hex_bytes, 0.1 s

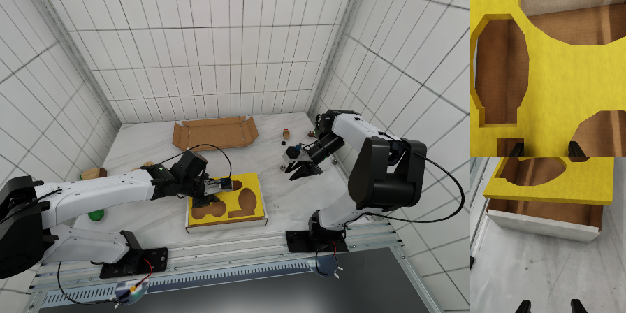R 199 525 377, -64 74 -20, -28 1 96, 29. L -64 581 324, 55 80 22, 9 21 -97, 30. Camera 675, 0 75 66, 100 0 0

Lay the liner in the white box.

800800800800800800AEC7DB81F807800800800CA0
